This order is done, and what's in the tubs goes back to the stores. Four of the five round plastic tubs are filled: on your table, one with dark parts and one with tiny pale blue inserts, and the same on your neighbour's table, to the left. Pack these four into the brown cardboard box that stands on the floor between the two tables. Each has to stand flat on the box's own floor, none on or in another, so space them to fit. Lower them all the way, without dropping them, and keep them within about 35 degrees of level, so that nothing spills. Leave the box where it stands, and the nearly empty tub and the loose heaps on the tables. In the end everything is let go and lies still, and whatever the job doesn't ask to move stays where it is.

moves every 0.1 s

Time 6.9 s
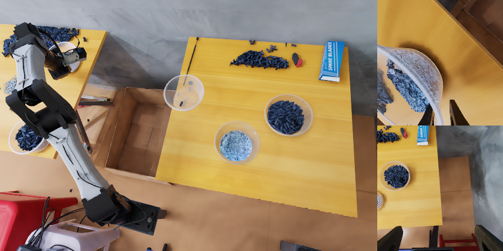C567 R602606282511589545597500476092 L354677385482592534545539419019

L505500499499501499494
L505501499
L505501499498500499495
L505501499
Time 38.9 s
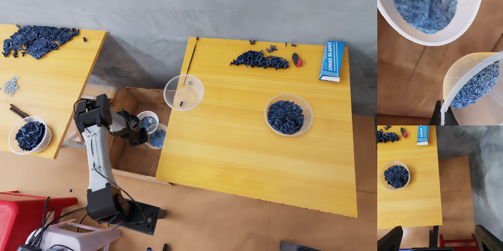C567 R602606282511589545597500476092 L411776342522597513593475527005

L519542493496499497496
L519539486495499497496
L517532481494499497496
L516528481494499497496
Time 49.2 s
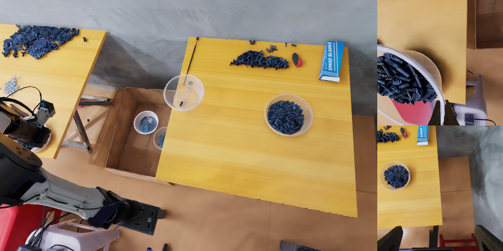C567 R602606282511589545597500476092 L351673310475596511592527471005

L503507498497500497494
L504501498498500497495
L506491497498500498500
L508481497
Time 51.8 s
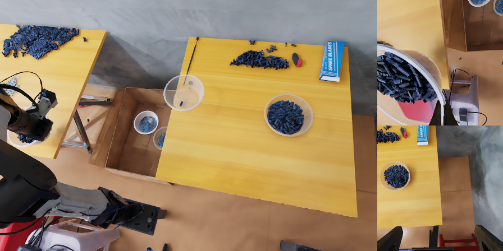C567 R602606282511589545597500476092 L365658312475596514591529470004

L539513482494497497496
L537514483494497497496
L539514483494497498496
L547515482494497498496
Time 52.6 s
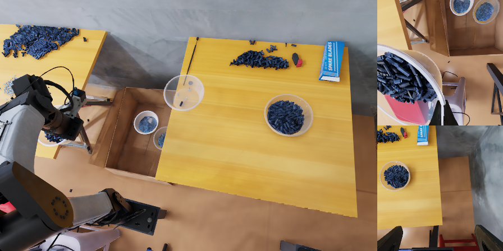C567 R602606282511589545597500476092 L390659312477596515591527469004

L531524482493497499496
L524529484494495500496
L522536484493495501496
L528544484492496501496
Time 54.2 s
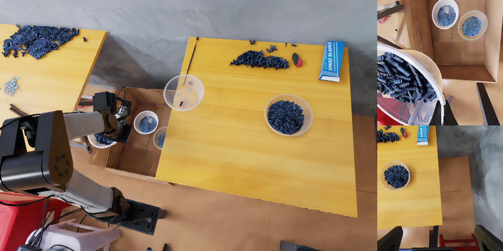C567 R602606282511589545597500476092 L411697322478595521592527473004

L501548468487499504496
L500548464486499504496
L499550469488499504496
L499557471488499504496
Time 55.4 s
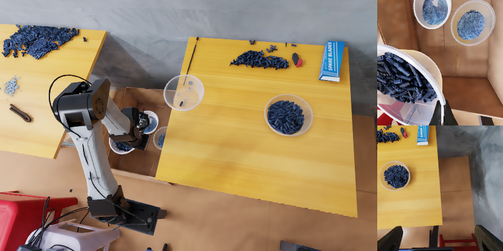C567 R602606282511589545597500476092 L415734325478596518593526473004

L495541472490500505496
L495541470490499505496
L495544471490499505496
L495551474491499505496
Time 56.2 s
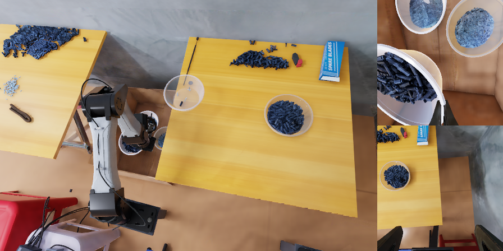C567 R602606282511589545597500476092 L415757330478596518593526473004

L492541466490500505496
L490541464489500505496
L488544467490500505496
L486551470490500505496
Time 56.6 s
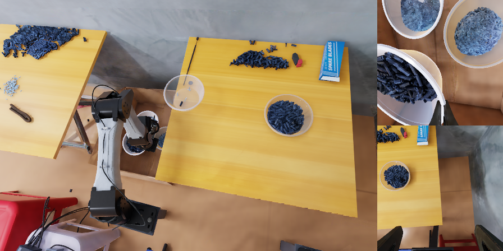C567 R602606282511589545597500476092 L415769333478596519593526473004

L487540463489500505496
L485540464488500505496
L484540468488500505496
L483541472489501505496
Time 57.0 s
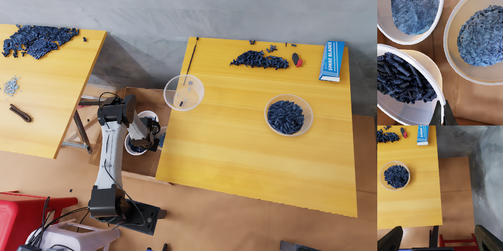C567 R602606282511589545597500476092 L413779336478596519593526474004

L484537468489501505496
L487530463488501505496
L489529463488502504496
L491531463489502502496
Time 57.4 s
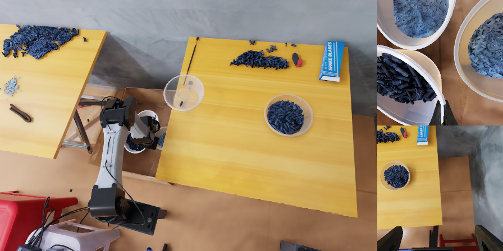C567 R602606282511589545597500476092 L410783340473595519592531475004

L493532462489502500496
L495529459488503500496
L495524460488502501496
L493522463489502502496
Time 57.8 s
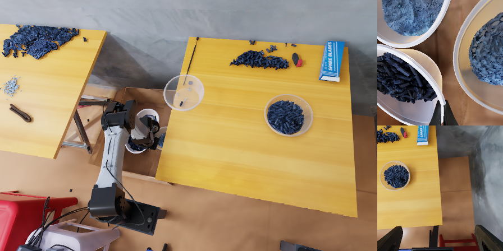C567 R602606282511589545597500476092 L409788340476595518592528474004

L493522465489501502496
L493522464489502502496
L494520462489502502496
L495518459489502502496
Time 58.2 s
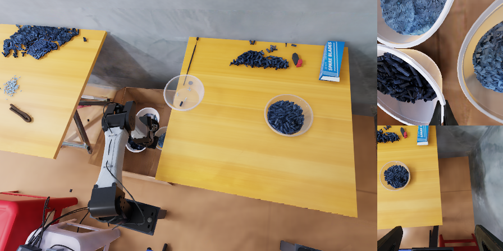C567 R602606282511589545597500476092 L409789342476595518592528474004

L496517458489501502496
L496517457489501502496
L496517458489501502496
L496517457489501502496
L496515461490501502496
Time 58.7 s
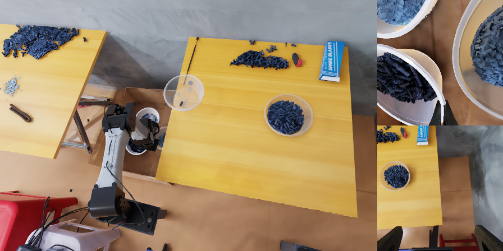C567 R602606282511589545597500476092 L409792337476596514592527472004

L496509472493501502496
L497503483496500502496
L498502487497499501496
L499502490
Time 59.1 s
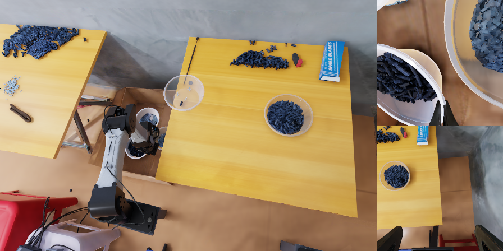C567 R602606282511589545597500476092 L408793333475596510591527470004

L499501494
L500501496
L500501498
hold
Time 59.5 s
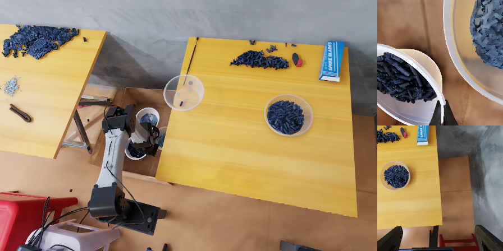C567 R602606282511589545597500476092 L408793332474596510591527470004

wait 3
L501500500500500500522
L501500500500500500522
L501501500501500500515
L503501501
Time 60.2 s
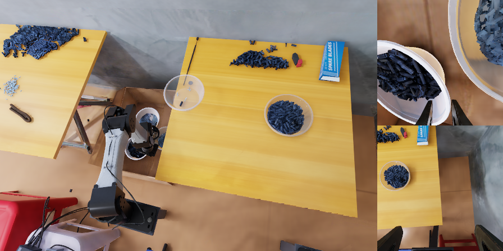C567 R602606282511589545597500476092 L407793331472596509591529470025

L504501501
L504501500
L503492505
L503483509
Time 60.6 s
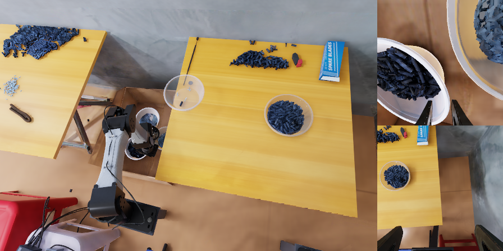C567 R602606282511589545597500476092 L407793329472596508591529470025

L502467514
L501451527503500498500
L502434534506500498508
L504425532506499497508
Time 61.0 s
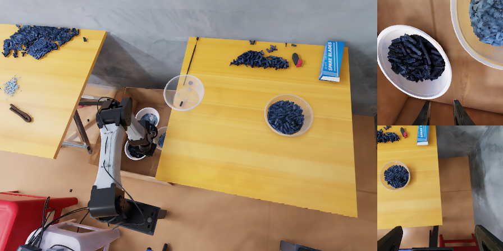C567 R602606282511589545597500476092 L407780329473596505591527469031

L509423521504498495505
L514424514503497493500
L518425510503496492500
L521425510503496491500
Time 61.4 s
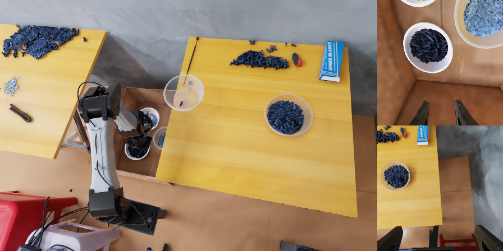C567 R602606282511589545597500476092 L410757328478597501594522473034

L523425510504496490500
L525426510504495489500
L526426508504495489500
L528427508504495489500
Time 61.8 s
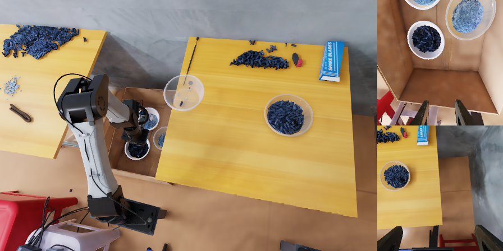C567 R602606282511589545597500476092 L415734326486599499597513478034

L530428506504495489500
L532429505505495489500
L534430503505495489500
L536430501504495488500
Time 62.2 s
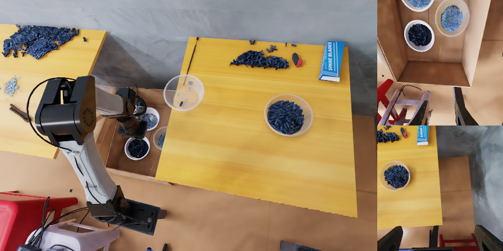C567 R602606282511589545597500476092 L423712325495600497599505484034

L539432500504494488500
L541433500504494489500
L544434500505494489500
L545433504506494489500
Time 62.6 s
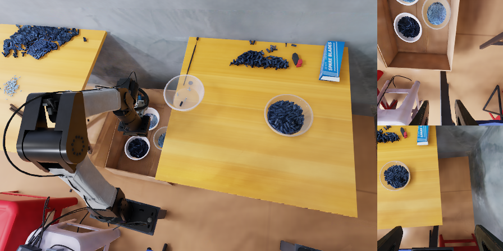C567 R602606282511589545597500476092 L434693319503600494599497489034

L551434509508494489500
L556437509508494489500
L555449508507495490500
L552458507506495490500
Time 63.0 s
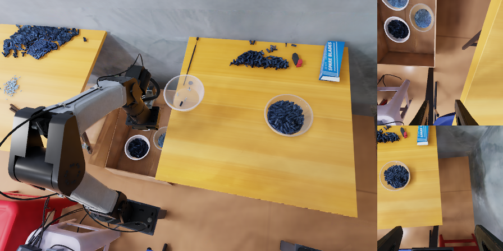C567 R602606282511589545597500476092 L449678320509600497599491492034

L549464506504495491500
L536470506504496493500
L538472507505496493500
L542473505504496493500
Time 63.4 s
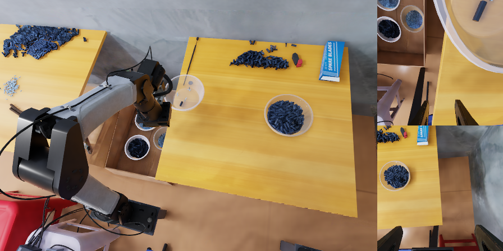C567 R602606282511589545597500476092 L460673320512599497599487495034

L550472505504497493500
L539477505503497493500
L538482504502497494500
L541486502500497495500
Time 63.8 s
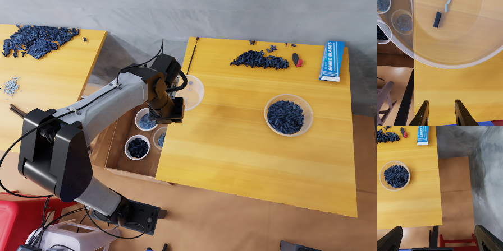C567 R602606282511589545597500476092 L472668321516599500599484497034

L550485502501498495500
L539486501501498495500
L538487501501498495500
L542488503500498495500
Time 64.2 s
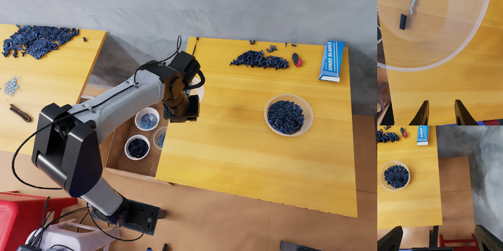C567 R602606282511589545597500476092 L483667321518598501598482498034

L550488502500499495500
L539489501500499495500
L539490500500498495500
L543489502501498495500
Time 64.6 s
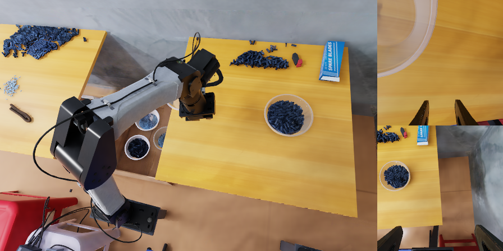C567 R602606282511589545597500476092 L495666322520598501598480500034

L551490501501499495500
L539491500500499496500
L537492500500499496500
L541492501500499496500
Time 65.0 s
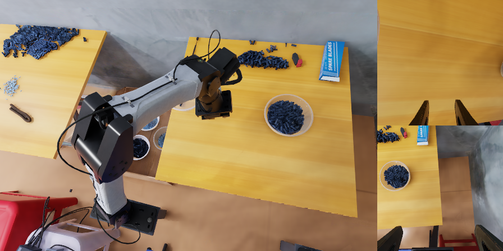C567 R602606282511589545597500476092 L507666323522598502598478501034

L550492501500499496500
L539492498500500497500
L538493499500499496500
L538492501501499496500
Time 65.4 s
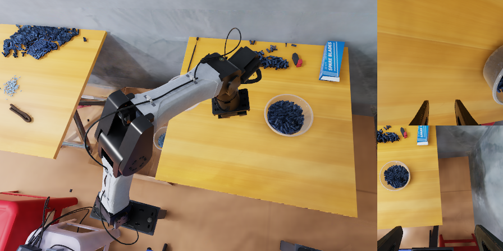C567 R602606282511589545597500476092 L519667324523597502597477502034

L541493501501500496500
L536494498500500497500
L527493498
L523492499501500497500
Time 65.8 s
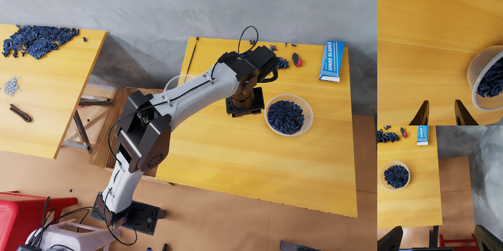C567 R602606282511589545597500476092 L528667325524597502597476503034

L521492499501500497500
L521493498501501497500
L518494497
L517493498
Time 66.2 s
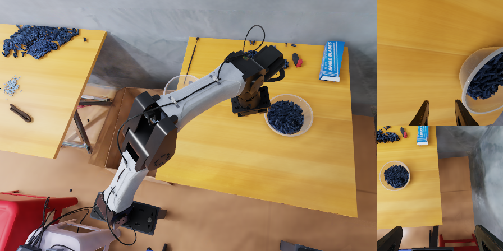C567 R602606282511589545597500476092 L532668325525597502597475503034

L516493498
L517493498501501497500
L516493497
L513493497
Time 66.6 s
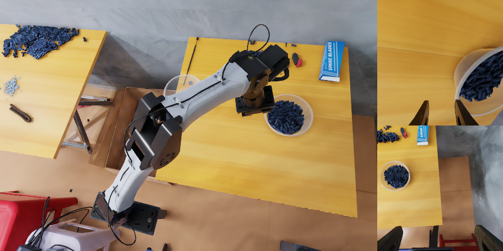C567 R602606282511589545597500476092 L535668325526597502596474504034

L510493497
L508492497
L508492497
L508492497
L508493497
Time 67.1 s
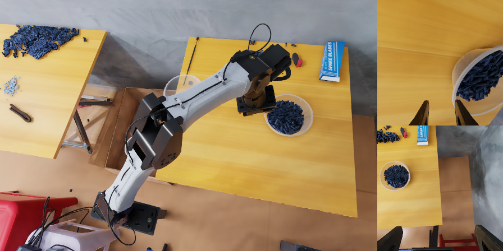C567 R602606282511589545597500476092 L536667325526596502596473504034

L506494497
L504497498
L502499499
hold
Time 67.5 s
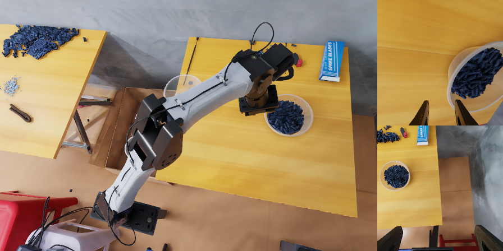C567 R602606282511589545597500476092 L537666325527596503596473503034

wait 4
L503508499
L507516497
L508523497
L505528497
L501528497498500503500
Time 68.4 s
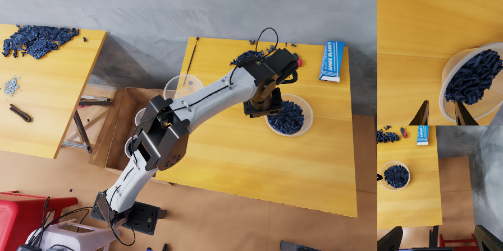C567 R602606282511589545597500476092 L541670325530595504596470501034

L498527497498499503500
L499522497498499502494
L499516497499499502494
L498512497498499502490
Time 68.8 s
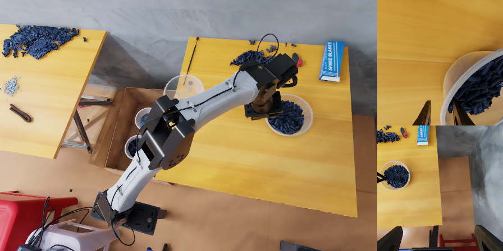C567 R602606282511589545597500476092 L542675325529596503596471501027

L497510497499499502493
L498507498499499502492
L498504499499499501495
L499504499499499501493
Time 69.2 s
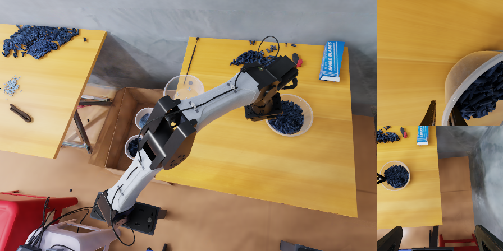C567 R602606282511589545597500476092 L542676324528596502596472501016

L499502499499499501495
L500501500500499501495
hold
L501499500
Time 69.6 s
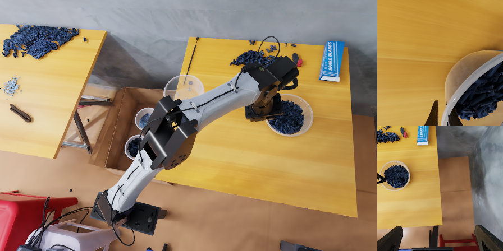C567 R602606282511589545597500476092 L542676324527596502596473501011

hold
hold
L500499501
L501499501500499500495
